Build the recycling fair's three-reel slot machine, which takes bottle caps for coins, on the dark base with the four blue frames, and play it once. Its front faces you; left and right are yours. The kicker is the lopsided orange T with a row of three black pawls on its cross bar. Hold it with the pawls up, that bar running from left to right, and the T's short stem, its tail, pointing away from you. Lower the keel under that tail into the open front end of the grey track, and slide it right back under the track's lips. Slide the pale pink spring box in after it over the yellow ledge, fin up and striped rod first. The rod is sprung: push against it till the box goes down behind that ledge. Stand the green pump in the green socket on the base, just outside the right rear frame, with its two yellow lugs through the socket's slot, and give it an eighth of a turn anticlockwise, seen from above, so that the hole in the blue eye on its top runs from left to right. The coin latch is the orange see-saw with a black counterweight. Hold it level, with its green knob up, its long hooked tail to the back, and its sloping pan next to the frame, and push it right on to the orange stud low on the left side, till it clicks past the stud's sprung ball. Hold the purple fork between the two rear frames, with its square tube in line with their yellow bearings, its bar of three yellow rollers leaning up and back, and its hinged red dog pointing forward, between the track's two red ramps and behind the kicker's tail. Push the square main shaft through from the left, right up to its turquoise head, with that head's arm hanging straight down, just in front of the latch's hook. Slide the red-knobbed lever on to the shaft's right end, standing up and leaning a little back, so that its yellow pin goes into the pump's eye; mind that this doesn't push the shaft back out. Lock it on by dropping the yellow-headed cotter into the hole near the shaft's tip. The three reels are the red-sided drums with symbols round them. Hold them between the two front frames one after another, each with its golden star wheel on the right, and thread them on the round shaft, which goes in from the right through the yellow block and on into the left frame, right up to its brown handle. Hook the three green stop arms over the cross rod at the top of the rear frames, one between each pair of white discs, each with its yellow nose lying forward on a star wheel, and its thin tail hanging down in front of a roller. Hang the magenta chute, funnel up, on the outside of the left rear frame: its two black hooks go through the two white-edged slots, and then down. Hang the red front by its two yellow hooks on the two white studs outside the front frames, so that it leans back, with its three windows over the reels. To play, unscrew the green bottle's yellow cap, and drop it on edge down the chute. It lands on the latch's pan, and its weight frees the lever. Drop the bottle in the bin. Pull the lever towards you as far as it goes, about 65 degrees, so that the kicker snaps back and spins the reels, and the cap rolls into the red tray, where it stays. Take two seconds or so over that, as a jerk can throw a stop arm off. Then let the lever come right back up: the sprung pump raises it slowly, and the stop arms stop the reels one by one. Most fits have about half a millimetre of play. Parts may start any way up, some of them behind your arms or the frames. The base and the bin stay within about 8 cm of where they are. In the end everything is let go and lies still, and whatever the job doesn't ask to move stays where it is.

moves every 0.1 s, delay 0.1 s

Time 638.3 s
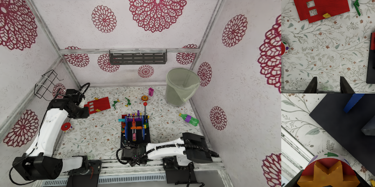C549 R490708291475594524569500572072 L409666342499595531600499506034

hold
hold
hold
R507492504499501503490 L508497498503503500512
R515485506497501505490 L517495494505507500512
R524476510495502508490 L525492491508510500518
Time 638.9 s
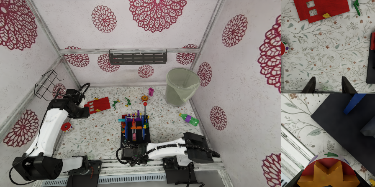C549 R490706291473593524570502572072 L410666342500595532600499504042

R533477511493501507490 L529490488510512499512
R536480509492500506490 L529489488511512499507
R527492503493498502490 L519493493508507499500
R524492502492497503490 L520494494508507499512
R523489503490497504490 L522494494508508499512
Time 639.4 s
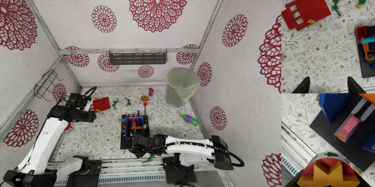C549 R499692298459589520572519567072 L422661337507590542599499487062

R525483508489498507490 L527493492509510499506
R520476508489497511490 L531488490512511499512
R514472507488496513490 L533487490513512499512
R506474503489495513490 L527489493512509499507
R500469504489494515490 L528489494512509499512
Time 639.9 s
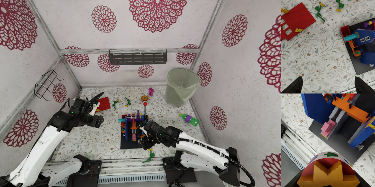C549 R508682305450585514573534559072 L435658331516585549595501468080

R497467504488494517490 L530488494513509498512
R495472504489494516490 L526489496512508498507
R492471504489494517490 L528487496513508498500
R491470504487494518490 L530485496514509498500
R491473504489494517490 L527487497512508498500
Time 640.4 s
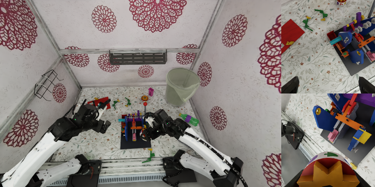C549 R509671311436576506567553552072 L447655327526579556588505452092

R487470507489495519490 L529486496513508497500
R483469506488495520490 L530485496514508497500
R483472506489495518490 L527486496513507497500
R477470509489496520490 L530484496514508496500
R472469510488497522490 L532483496515509496500
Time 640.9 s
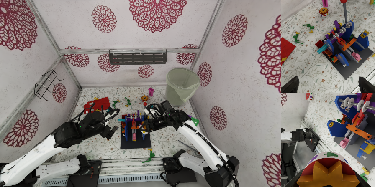C549 R506660316423563497556571542072 L461651321537571560577513437092

R473473510489498520490 L528485497513508496500
R467472513490499520490 L530484497513509496500
R464473513491499520490 L528485499513508497500
R462473514492499519490 L528486498513508498500
R467477511494498517490 L523488499511507498500
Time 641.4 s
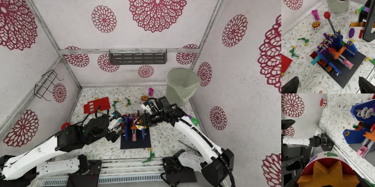C549 R497654320413550493546584531072 L471647318547563562568519429092

R477483507496498513490 L520488500510505497500
R486489504498497509490 L518489500509505497500
R491494501499496507490 L518490499508505497500
R493497499499496505490 L516491500508504498500
R493498499500496505490 L514492501507503498500
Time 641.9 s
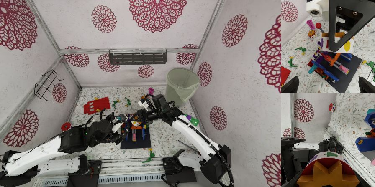C549 R492649323409541493538589526072 L479644315554557562561524424092

R494499499500496504490 L513492501507503498500
R495501499500496503490 L512492501506503497500
R497503498499497502490 L512491501506503497500
R499503498 L511492501506502497500
R500502498 L509494502505501498500
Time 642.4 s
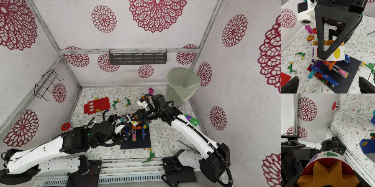C549 R490649323408538490534590527072 L482643315557555561557527423092

R500500500 L507495502504500498500
L505495503503500498500
L504495503503500498500
L504494503503500497500
L504494503503500497500
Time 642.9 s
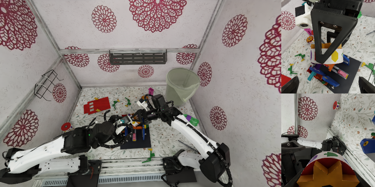C549 R490649322408537489533590527072 L483643314557554561556529422092

L503495503502499497500
L501498502
hold
hold
hold
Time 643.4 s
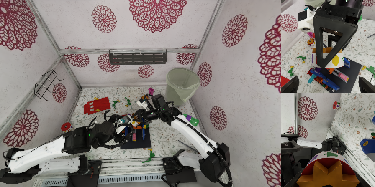C549 R490649322408537489533590527072 L484642315558551563557529423092

hold
hold
L503503504
L506506509500499501500
L512510515
L516514518
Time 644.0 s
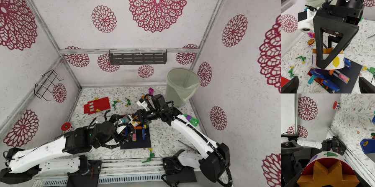C549 R490649322408537489533590527072 L485642316558551564558529424092

L516514516
L516511512
L515506509499503500500
L513505508
L512506507
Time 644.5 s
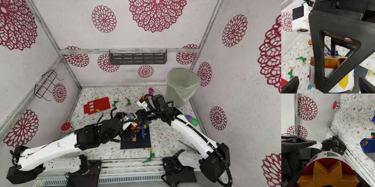C549 R490649322408537489533590527072 L489648322555552565559531425092

L509502504
L508502504
L508503504
L509505505
L509506505
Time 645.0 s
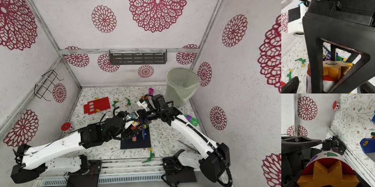C549 R490649322408537489534590527072 L491649324556552565558531425092

L507505503
L505504502
L503503501
L503503501
L502504500
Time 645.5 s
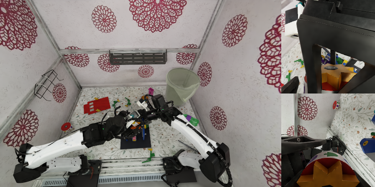C549 R490649322408537489534590527072 L492649325556552564558531425092

L503504500
L502504500
L502502500
hold
hold
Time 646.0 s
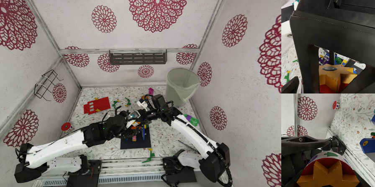C549 R490649322408538489534590527072 L493650326557553563557530423092

hold
hold
L500499501501499500460
L500499501501499500460
L500499501501499500460
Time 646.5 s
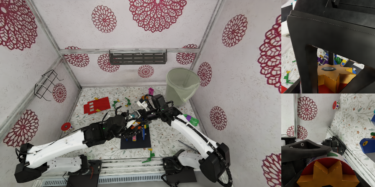C549 R490649322408538489534590527072 L493650325557553563557530423072

L499499501501499500460
L500499501501499500460
L499499501501499500460
L500499501
L500499500
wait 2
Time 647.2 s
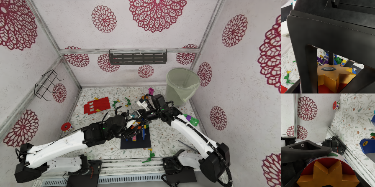C549 R490649322408538489534590527072 L493650326557553563557530423072

L499500502
hold
R500500499500500500521
R500500499500500500521
R500500499500501500519
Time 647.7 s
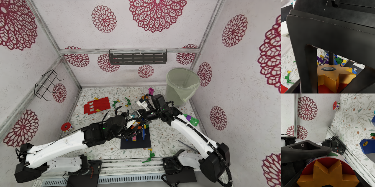C549 R490649322408538489533590528091 L493650326556553564558531424072

hold
L501499498
L501499498
R503499500 L501499498
R506498501 L501499497
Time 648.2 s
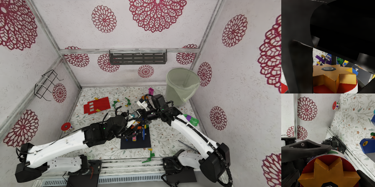C549 R490649322408538490534590527091 L492650326555553565558531425072

R512497502 L501499497
R516496501 L501499498
R522492500
R524489497
R523489494499496501500
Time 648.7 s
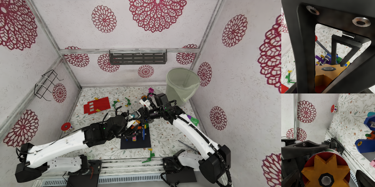C549 R495648325408539493535589527091 L493650326556553564557531424072

R515493491498496501500
R512496489497495501500
R511498490497496501500
R512495493497496501500
R511495494497497501500
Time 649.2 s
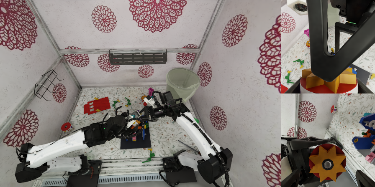C549 R501645325408539493536589529091 L493651326556553564557531424072

R510496494497496501500
R509499494496497501500
R509499495495497502500
R506499494495497502500
R503499494496497502500
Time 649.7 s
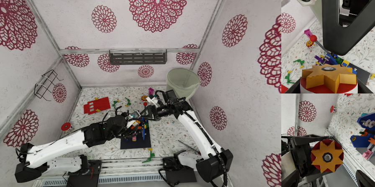C549 R504643325408540494536588530091 L493650326556553564557531424072

R501500494496497502500
R501500495496497502500
R501499496496497503500
R500499496496497503500
R500499497496498502500
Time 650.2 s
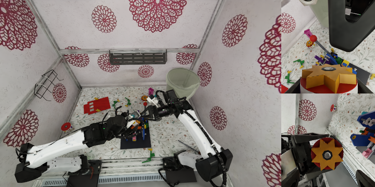C549 R505643325408539492536589529091 L493650326556553564557531424072

R500499497497499501500
hold
hold
hold
hold
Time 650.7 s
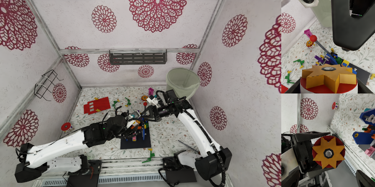C549 R505643324408538489534590527091 L493650326556553564557531424072

hold
R500498504500502499500 L502500494501503501490
R500496507499504499500 L504500489502505502490
R501493512498507497489 L507500479505509504490
R501492517496510495489 L509501471507513506490
R503492520496512494481 L509503464510516508490
R505494522495514492487 L508505463512517510490
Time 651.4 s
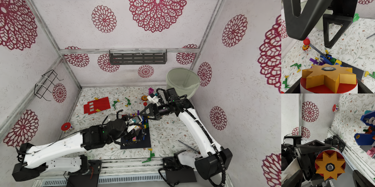C549 R505639326408538492535591524078 L496649318562551559549533419072

R507497522494515492480 L506506462514518512490
R507498522494515492486 L505506462516519512490
R510501522493517491480 L502508464517519513490
R513501523492518490487 L500509465517519514490
R518502525490522489481 L498510468517518514490
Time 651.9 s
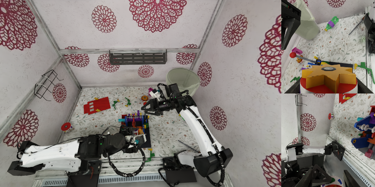C549 R506635332410543503543589514046 L501649300572550548521549416072

R523503527489524489487 L496513469518518515490
R528507525487526488493 L493516472518518516490
R532510524486527488500 L490518474518517517490
R535514520485527488500 L489524488514512520490
R538517517485528489500 L488528501510508523490
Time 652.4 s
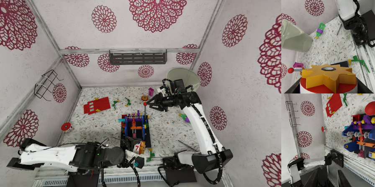C549 R515634341419555522553584488031 L501651285577553536490565425072

R540520513485527489500 L495527522500501523490
R542520510486527490500 L503522534492497522490
R531515506490520492500 L505513527491497516490
R531516503491519492500 L504511523488497513490
R533517500490520492500 L502512524485497512490
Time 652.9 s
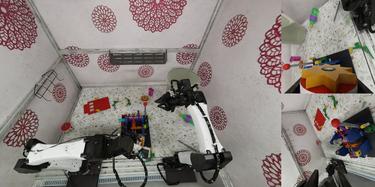C549 R526638345431565531554576462031 L501657296563568538483560422072

R532516499492518493500 L503511523486497510490
R535521496490520493500 L501511524486495508490
R539526493488521493500 L499512518485497507490
R532523494489518493500 L499509511488498506490
R533524492488518493500 L498508514489497505490
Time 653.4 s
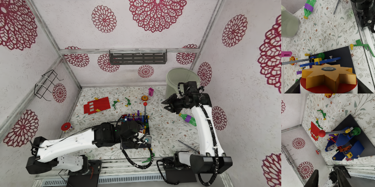C549 R539643345443572539546568442031 L503659308555577531487545412072

R535526489488519493500 L498509512488497505490
R531524489489517494500 L498507510490497504490
R533526486488518494500 L497507512490496504490
R535526484487519494500 L497508509490497504490
R531524486489517494500 L497506507491497503490
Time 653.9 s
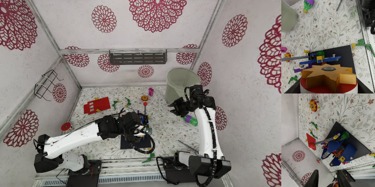C549 R548648343452578540537560429031 L502660313553580527490538408072

R531526482488518494500 L497507509491497503490
R532528479487519495500 L496507509491497503490
R529526481488517495500 L497506509492497503490
R531527479487517495500 L497507510491497503490
R531529476486517495500 L497507509490497503490
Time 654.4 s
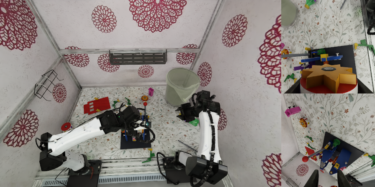C549 R559655339462583540522550417031 L501660319552582525495532405072

R528528476487516496500 L497507508491497503490
R528530474486517496500 L496507508491497503490
R528531472486517496500 L495507508491497503490
R527530472487516496500 L495507508491497503490
R526532470486516497500 L495507509491497503490
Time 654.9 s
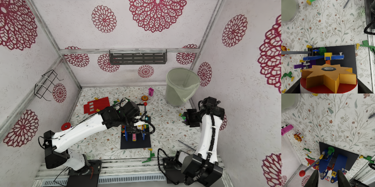C549 R571664331472589536502539408031 L500660324551583523501526403072

R526534469486515497500 L495508508490497503490
R525534469486514497500 L495507508490497502490
R524536468486514497500 L496507504492498502490
R524536468486513497500 L497507499493500502490
R525537468486513497500 L498506495494501503490
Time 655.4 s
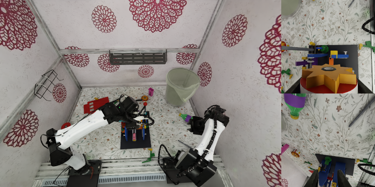C549 R579673324477592531484528405031 L499661328550584521505522403072

R525538468486512497500 L499506495494501503490
R525540468486512497500 L498506496495500503490
R524542467486512498500 L499506497495500503490
R517532475488508498500 L498506497496500502490
R517532475488507498500 L498504498497500501490
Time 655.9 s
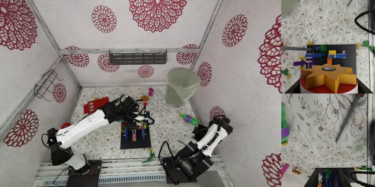C549 R588685314482595524466517408031 L499662328549585519505519402072

R517535474488508498500 L498502499
R518540470487510500500
R514533474488507500500
R512528478490505499500
R509525480490504498500
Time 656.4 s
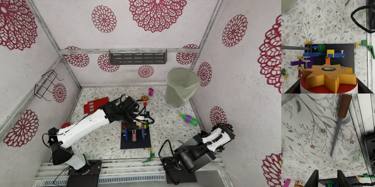C549 R595696308484597519454510412031 L499662327549586517505517402072

R507525479490504499500
R505523481490503500500
R504520482491503500500
R502518483491502500500
R500517483492502501500
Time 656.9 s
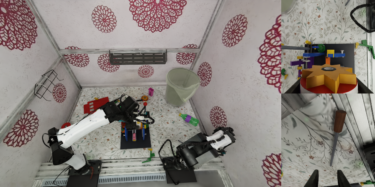C549 R599701306485597517450507414031 L499662327549586517505517402072

R499517484492502501500
R498517484492502502500
R498516484492502502500
R497513485492501501500
R495511487492500501500
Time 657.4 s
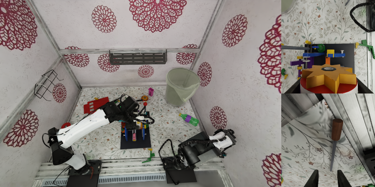C549 R601704304486598516447506415031 L499662327548586517505517401072

R494509488492500501500
R493509488493500502500
R493509488493500502500
R492509488493500502500
R493507490494500502500
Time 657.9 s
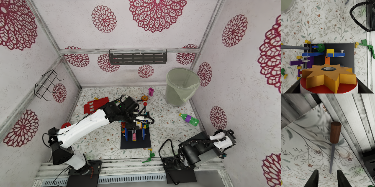C549 R601705303486598514447505415031 L499663327548586517505516401072

R496504493495500501500
R499501496
R499501498
hold
hold
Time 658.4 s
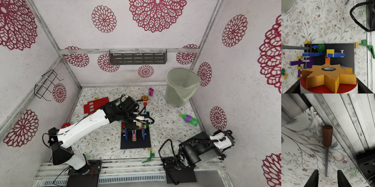C549 R600707300486599509447500415031 L499663327548586517505517401072

hold
hold
hold
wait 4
R498505502
R498510503500500499500
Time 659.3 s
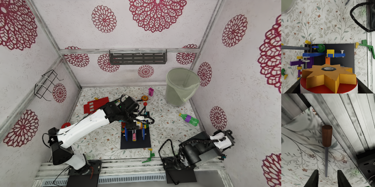C549 R600707300485599509447500415031 L499663327548586517505517401072

R499517504499501498500
R504519505499502495500
R508518505499503494500
R510512504500503493500
R511510504500502494500
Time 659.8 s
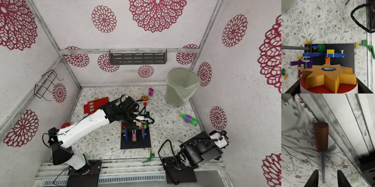C549 R596713301484598507447497415031 L499663327548586517505517401072

R510509503500502495500
R508509503500501496500
R507509502500501496500
R507509502501500496500
R507509502501500496500
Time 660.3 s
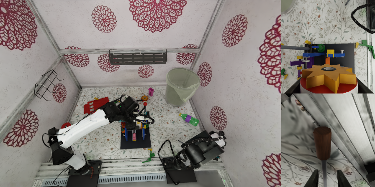C549 R597717302486599507445498416031 L499663327549586517505517402072

R507507502501500496500
R508504502501500496500
R508502502501500497500
R507501502500500497500
R506501502
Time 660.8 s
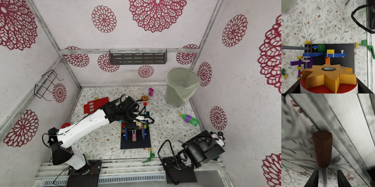C549 R597719302486599507445498416031 L499663327549586517505517402072

R507500502500500497500
R506500501
R504499501
R503499500
R502499500
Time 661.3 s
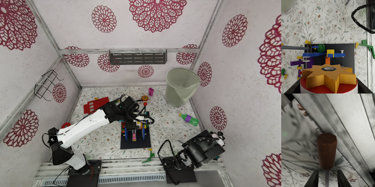C549 R598719302488599507445499416031 L499663327549586517505517402072

hold
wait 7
R501499501501500500469
R500500500501500500469
R500500500500500500489
R500500501500500500494
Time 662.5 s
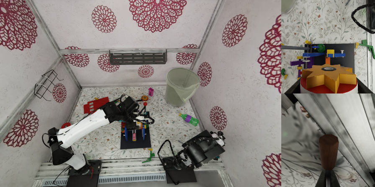C549 R598719302489599507445500416007 L499663327549586517505517402072

R499500501500500500494
R500500500500500500494
R500498500
R500497499
R500488500
R499480500
R498469500
R495464498
R492474497
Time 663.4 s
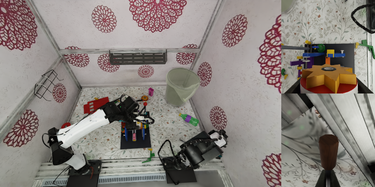C549 R600713303492599508445502416007 L499663327549586517505517402072

R489487496499500504494
R488497495498500505494
R491499496499500504494
R493499498
R495499499
